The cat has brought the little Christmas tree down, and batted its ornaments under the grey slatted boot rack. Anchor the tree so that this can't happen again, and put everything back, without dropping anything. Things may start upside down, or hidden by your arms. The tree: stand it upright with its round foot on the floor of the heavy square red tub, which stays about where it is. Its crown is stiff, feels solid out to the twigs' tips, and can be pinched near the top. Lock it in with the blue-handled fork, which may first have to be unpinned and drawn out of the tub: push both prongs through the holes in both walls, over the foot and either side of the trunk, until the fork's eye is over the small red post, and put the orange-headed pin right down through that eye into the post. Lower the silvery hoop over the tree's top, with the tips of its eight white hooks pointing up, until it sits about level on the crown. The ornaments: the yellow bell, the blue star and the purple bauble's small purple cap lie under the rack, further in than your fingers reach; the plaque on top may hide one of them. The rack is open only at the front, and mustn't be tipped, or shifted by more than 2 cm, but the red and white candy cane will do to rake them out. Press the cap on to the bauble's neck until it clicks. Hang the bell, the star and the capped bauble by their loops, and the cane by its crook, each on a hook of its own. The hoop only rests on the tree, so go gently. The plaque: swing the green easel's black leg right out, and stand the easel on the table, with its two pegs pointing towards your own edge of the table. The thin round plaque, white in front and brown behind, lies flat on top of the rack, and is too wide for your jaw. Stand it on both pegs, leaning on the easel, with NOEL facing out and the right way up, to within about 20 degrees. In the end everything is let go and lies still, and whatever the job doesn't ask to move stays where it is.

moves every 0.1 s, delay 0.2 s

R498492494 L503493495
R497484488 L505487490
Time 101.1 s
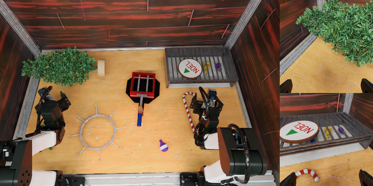C563 R579705351523526594597495477091 L389703349456534584589502546091

R485475479499496500495 L514471479499502499500
R472471475497492500495 L520460470497503499500
R451490476491485499486 L531460467490509497500
R438512479485479498489 L537469469481514496500
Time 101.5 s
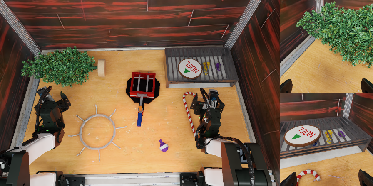C563 R574695346519521596598496481086 L394693345460531586591500542091

R430531482479476497484 L538482475476516495500
R429532483479475496489 L538493477473518495500
R427520485483474497483 L531505478475516496500
R426507488487473498488 L525506480479513497500
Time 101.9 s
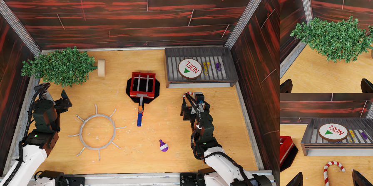C563 R555697341498531595600494504068 L404679340472538588595500531091

R428502490489474498489 L518504484485509497500
R430505490489475498495 L513499489491507497500
R437506490490477498500 L508496493496504498500
R443504491491480499500 L505495496498502498500
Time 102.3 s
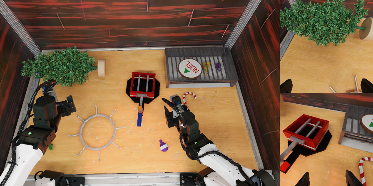C563 R530700337471544585594494535051 L411680336484556581598502518091

R453500493493483500500 L503492499
R459497494495485500500 L503489500
R469497496496488501500 L503488501503501498500
R474497496497490500500 L503488502503501498500
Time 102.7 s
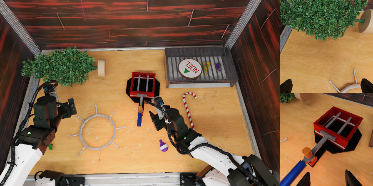C563 R512704333454553571583498555050 L412682334486560579599502516091

R481496498499493500500 L503488502503501498500
R486494499500495500500 L502488502503501498500
R490493501501497500500 L502488502503500499500
R493493503 L502488502503500499500
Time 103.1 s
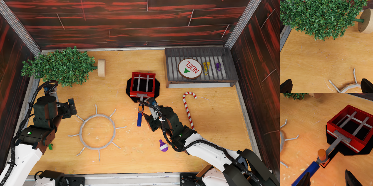C563 R507705332449555566579500561050 L412682334486560579599502516091

R494493503 L502488502503500499500
R494493503 L501488502503500499500
R494493503 L501488502503500499500
R494493503 L501488502503500499500
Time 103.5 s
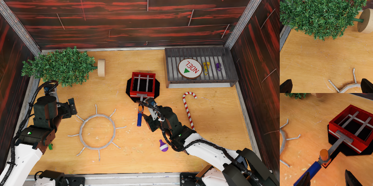C563 R506705332449556565579500562050 L413682334487560579599502516091

R494493503 L501488502503500499500
R495492503 L501488502503500499500
R494492503 L501489502503500499500
R495493502 L501492501
R496496501 L501496500
R497496501
R497496502
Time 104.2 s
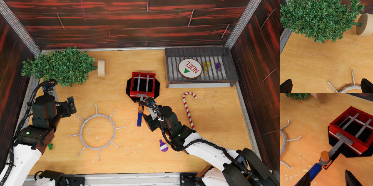C563 R505704332448555565578499562050 L413680334487558580599501516091

R497496502
R497496502
R497496502
R498496502
R498496501
R498497501
R498497501
R498497501
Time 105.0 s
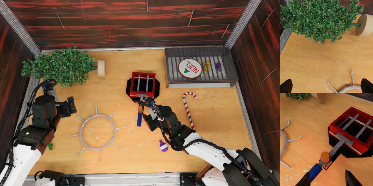C563 R505704332448555565578499563050 L413679334487558580599500516091

R498497501
R498497501
R498497501
R499498501
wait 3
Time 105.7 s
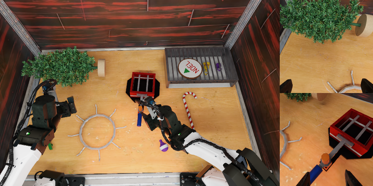C563 R504703333448554566578499563050 L413679334487558580599500516091

R498503501
R497505503
R493510507
R490510511
R487510514502500503500
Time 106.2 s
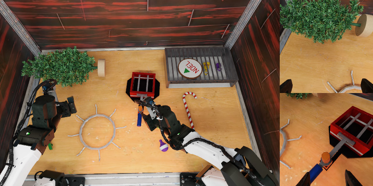C563 R504706333449557564578499563050 L413679334487558580599500516091

R487508515503500504500
R487505515504500504500
R487502514505500504500
R489499513505500504500
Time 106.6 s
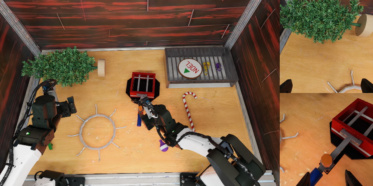C563 R501712335449559563577499563050 L413679334487558580599500516091

R490499511504500504500
R492498509504500504500
R493498507503500503500
R495497505503500503500
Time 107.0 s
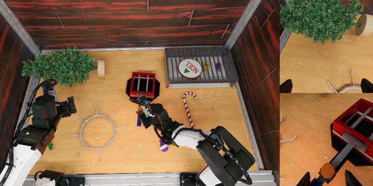C563 R499715338448557564577499564050 L413679334487558580599500516091

R496496504502500502500
R497496503502500502500
R498496502
R498498502
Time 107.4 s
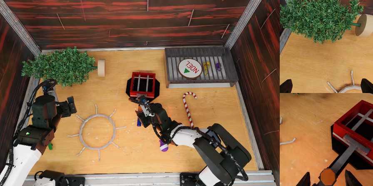C563 R498715340447556564577499564050 L413679334487558580599500516091

R499498501
R499498501
R499498501
R499498501
R499498501
R499498501
hold
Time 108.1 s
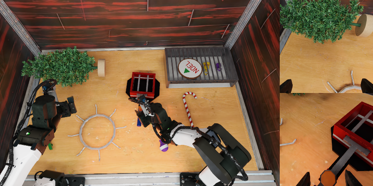C563 R497714340447555565577499564050 L413679334487558580599500516091

hold
hold
hold
R500501499500500500460
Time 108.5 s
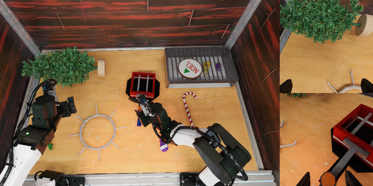C563 R497714340447554565577499564050 L413679334487558580599500516091

R501501500500500500460
R501501500500500500469
R501502499500500500484
R501502499500500500484
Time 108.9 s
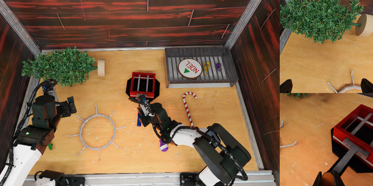C563 R497714340446554565577499564016 L413679334487558580599500516091

R501502499500500500484
R501502499
R501502499
R501502499
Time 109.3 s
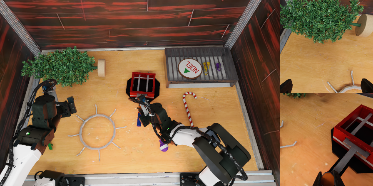C563 R497714340446554565577499564016 L413679334487558580599500516091

R501502499
R501502499
R501501499
R501502499
R501501499
R501497499
R501491499
R501480499
R501468499
R504459499
R508458498501500501490
R532476494504500503490
R554494489506500505490
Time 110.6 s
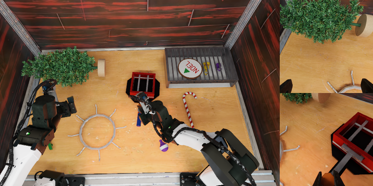C563 R497706340446552566577499564016 L413679334487558580599500516091

R570508487508500506490
R567507486511498507490
R550494489514495509490 L508503499498501500500
R540486491517493509490 L516506497496502500500
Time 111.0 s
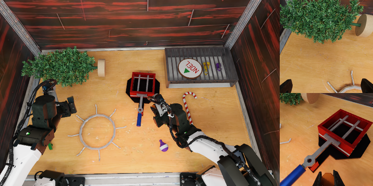C563 R519708337447548570580502560016 L413679334487558580599500516091

R529483493516492508490 L536513494491503499500
R524484493515492507490 L548521492486503499500
R516487493512492505490 L557527489482502500500
R511491492509493504490 L555530486481500501500
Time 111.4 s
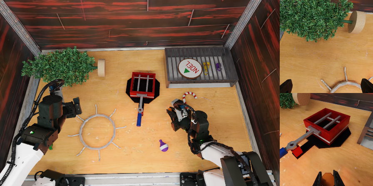C563 R534707335443536574580502560016 L425681334495562578600500507091

R505493493507494502490 L553530485481499501500
R502494494505495502490 L551530485481498501500
R500497496503497501490 L552530485481498501500
R500498496 L553530484481499502500
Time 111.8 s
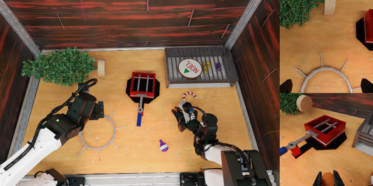C563 R537705334440529574578501563016 L446687331500574567600500499091

R500500496 L553530483481500502500
R501501497 L554531482480501502500
R501501497 L551531482480501502500
R501501497 L547530482480502502500
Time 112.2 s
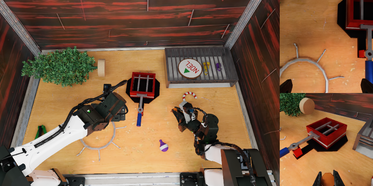C563 R537705334438527574577500564016 L467694329503584554600500495091

R501502497 L539528482481502502500
R501502497 L533526482482502503500
R501502497 L525524483484501504500
R501502497 L520523484486501504500
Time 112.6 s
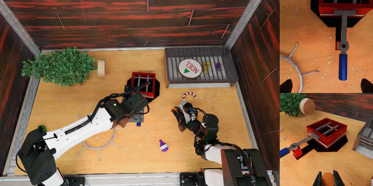C563 R537704334438526574576500564016 L487700327507592540599497490091

R501502497 L511521485488501504500
R501502497 L506519487489501505500
R501502497 L501516489491500505500
R501502497 L499515490493500505500
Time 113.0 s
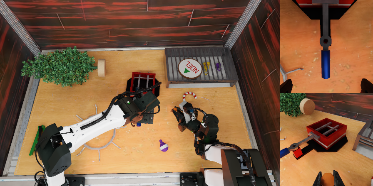C563 R537704334438526574576499564016 L495703325508594532599495488091

R501502497 L495515490494499505500
R501502497 L494514492494499505500
R501501498 L494514493494499505500
L494514494495499505500
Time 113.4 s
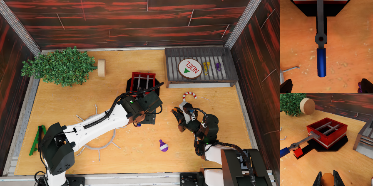C563 R537705334438527574576500565016 L496704324508595530599495488091

L493514494495499505500
L493514494495500505500
L493514494495500505500
L493514494495500505500
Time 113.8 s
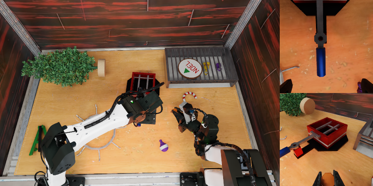C563 R537705333438527574576500565016 L497704324508595530599495488091

L493514494495500505500
L493514494495500505500
L493512495496500504500
L495508496497499503500
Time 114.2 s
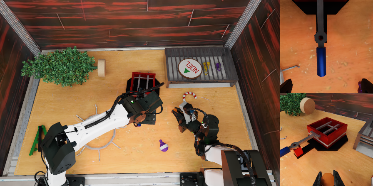C563 R537705333438527574576500565016 L496705323507596529599496488091

L497503498
L497503498
L498502499
hold
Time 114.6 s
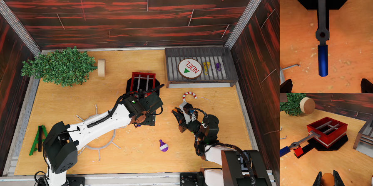C563 R537705333438527574576500565016 L496707323505596526599498488091

hold
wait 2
L499504501500500500493
L499506501500500500493
L499513503500500500481
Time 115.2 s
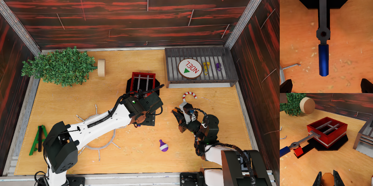C563 R537705333438527574576500565016 L495707322505596526599498489088

L498520503500500500485
L498526503500501501479
L497527505500501501486
L498524507500501500486
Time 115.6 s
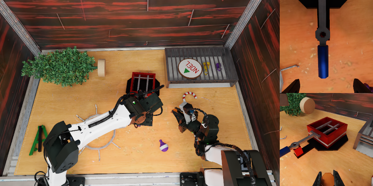C563 R537705333438527574576500565016 L496709322505596526599498489067

L498521508500501499493
L498518507
L499517506
L499514504
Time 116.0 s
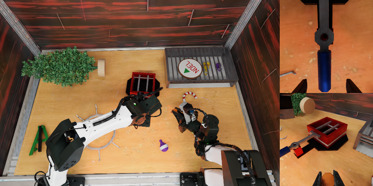C563 R537705333438527574576500565016 L495716324505597525599498489051

L498513503
L497510502
L496509502
L496507502
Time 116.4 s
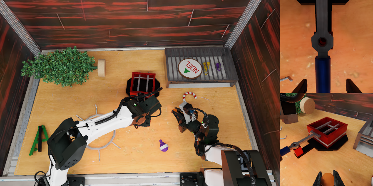C563 R537705333438527574576500565016 L496718324506597525599497489051

L495507501
L495507501
L495507500
L495507500
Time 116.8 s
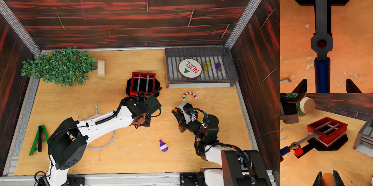C563 R537705333438527574576500565016 L496719325506596526599497489051

L495507500
L495507500
L495506501
L495507500
L495506501
L495506500
L495506500
L495506500
L495506500
L495507500
L496505501
L498503501
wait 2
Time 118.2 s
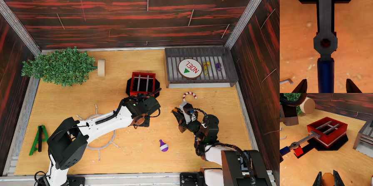C563 R537705333438527574576500565016 L495720325505597525599498488051

hold
hold
hold
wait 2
L500500500500500501460
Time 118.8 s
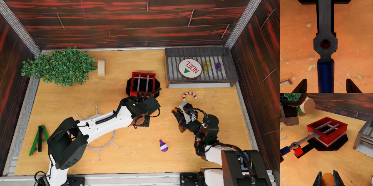C563 R537705333438527574576500565016 L495720325505597525599498488051

L500500500500500500460
L500500500500500500468
L500499500501500500481
L500499500501500500481
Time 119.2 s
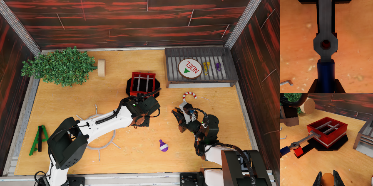C563 R537705333438527574576500565016 L495721325505597525599498488020

L500500500500500500481
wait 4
L500500496
L499500491
L498500481
L496500471
L495500463
L493500453497499502490
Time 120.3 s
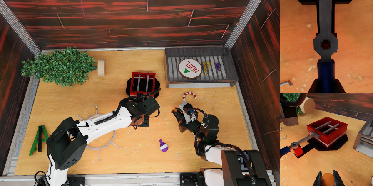C563 R537705333438527574576500565016 L495721325506596527599497488020

L492500443494499502490
L492501438492499502490
L491499444492499501490
L492498450493499500490
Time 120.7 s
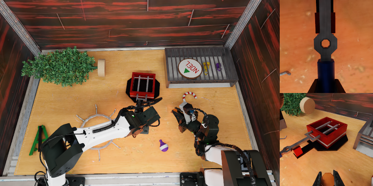C563 R537705333438527574576500565016 L494721317506595532599498487020

L493498451493499500490
L493497451494499500490
L493500458496499499490
L493503464497499499490
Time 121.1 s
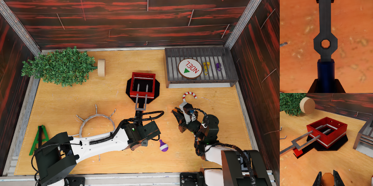C563 R537705333438527574576500565016 L493722304505595531599499488020

L496507476500499499490
L499508485502498498490
L499509491503498498490
L499509493503499498490
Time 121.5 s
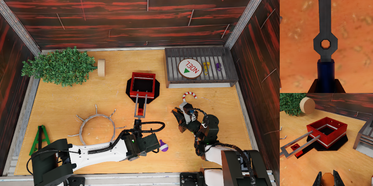C563 R537705333438527574576500565016 L491724296505595532599499487020

L500507494503499498490
L501506495502498498490
L501505495
L501504495501499499490
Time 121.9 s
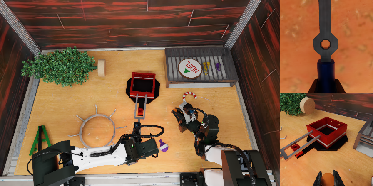C563 R537705333438527574576500565016 L491727295506593537599498487020

L501503495
L500503495
L501501495
L500501495
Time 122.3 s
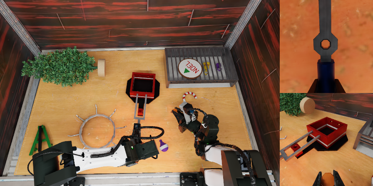C563 R537705333438527574576500565016 L491728295507592538599498487020

L500501495
L500501495
L500500495
L499501495
L499501495
L500501494
L499501494
L499500495
L500500495
L500500494
L500500495
L500500495
L500500495
L500500495
L500500495
L500500495
L501500495
L500500496
L500500496
L500500496
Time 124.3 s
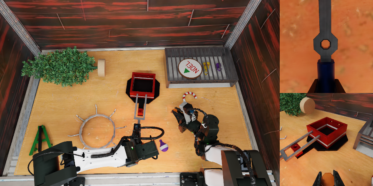C563 R537705333438527574576500565016 L491729295507592538599498487020

L500500496
L500500497
L500500497
L499500498
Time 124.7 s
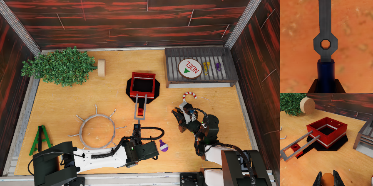C563 R537705333438527574576500565016 L491729295507592538599498488020

hold
hold
hold
hold
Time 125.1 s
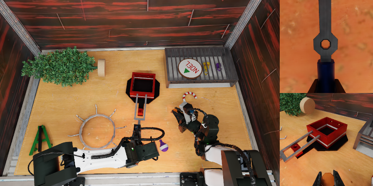C563 R537705333438527574576500565016 L492729294507592538599497488020

L498500497
L498500495
L498500495
L498499497
L498499499
L498499500
L498499501
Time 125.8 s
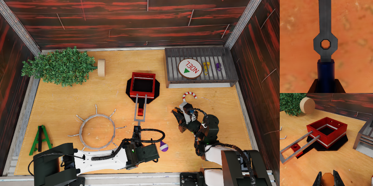C563 R537705333438527574576500565016 L492729293507592538599497488020

L498499501
L498499501
L498498501
L498498501
L498499500
L498499501
L498498501
L498499501
L498498501
L498498501
L498499501
L498499500
L498498501
L498498501
L498498501
L498498501
L498498501
L499498500
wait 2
L499498500500500500530
L499498500500500500530
L500498501501500500525
L503496503
L504495505503500498500
